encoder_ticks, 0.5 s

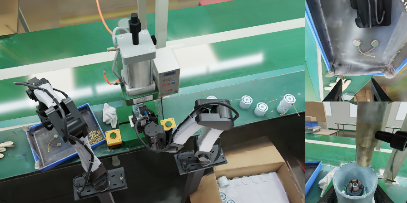R joints 75 82 17 57 66 4, 223 6 180, 99 16 -6, 16 -99 5, 53. L joints 25 104 83 -68 -14 98, 291 413 122, -8 23 -97, -95 -31 1, 42. Camera -453 118 1215, 56 -14 -82, -25 -97 0
2903,2980,2244,2696,2801,2091,53,2336,3232,2998,1270,1893,3162,42

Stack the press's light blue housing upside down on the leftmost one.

2993,2702,2214,2281,2842,2193,12,2336,3232,2998,1270,1893,3162,42
